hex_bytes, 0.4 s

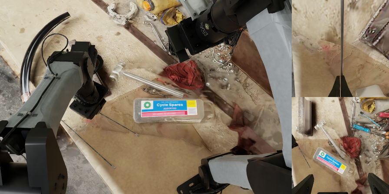R 98 380 337, -21 89 41, 87 -2 49, 92. L -156 633 282, 4 100 0, 50 -1 86, 4. Camera 681, 0 89 46, 100 0 0

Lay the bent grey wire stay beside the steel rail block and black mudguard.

8008008008008008000008227EE9858177F080CFFF
